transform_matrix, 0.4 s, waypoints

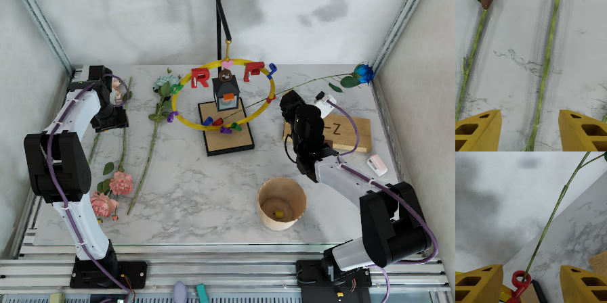R 438 -215 215, 98 -4 -21, -18 -70 -69, 42. L 431 339 90, 25 9 -96, 25 -97 -3, 41. Camera -158 -9 950, 50 -1 -87, -1 -100 1
right matrix: 0.117 -0.177 0.977 0.438 -0.716 -0.697 -0.041 -0.215 0.689 -0.695 -0.208 0.215; gripper: 0.042
left matrix: 0.936 0.248 0.248 0.431 0.232 -0.968 0.090 0.339 0.263 -0.027 -0.965 0.090; gripper: 0.041

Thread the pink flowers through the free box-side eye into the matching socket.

right matrix: 0.117 -0.177 0.977 0.438 -0.715 -0.698 -0.041 -0.215 0.690 -0.694 -0.208 0.215; gripper: 0.043
left matrix: 0.989 0.109 0.097 0.414 0.108 -0.994 0.009 0.326 0.097 0.001 -0.995 0.064; gripper: 0.042
